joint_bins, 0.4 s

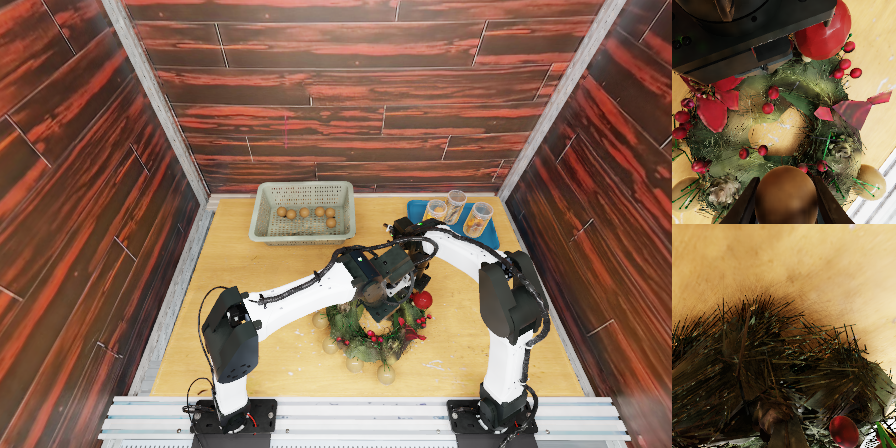R joints 25 113 85 -67 -13 63, 296 -123 67, -18 16 -97, -61 -79 -2, 0. L joints -59 105 93 -59 -2 -2, 219 -49 158, 19 -26 -95, -84 -55 -2, 38. Camera -126 55 892, 64 1 -77, 0 -100 -1

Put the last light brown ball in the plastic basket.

128 128 128 128 128 128 2 150 125 124 131 125 133 89
